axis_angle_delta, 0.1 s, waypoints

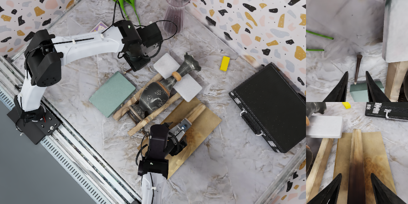R 335 -147 46, 69 -3 -72, -3 -100 1, 69. L 425 158 34, 8 -1 -100, -17 -98 0, 41. Camera 247 -101 872, 12 12 -99, 69 -72 0

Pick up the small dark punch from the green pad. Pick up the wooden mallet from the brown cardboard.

right position: -0.1 -0.1 -1.8; rotation: 0.69 -0.72 0.12 0.7; gripper: 6.8
left position: 0.1 0.0 -2.0; rotation: 0.46 -0.65 0.61 0.7; gripper: 4.0
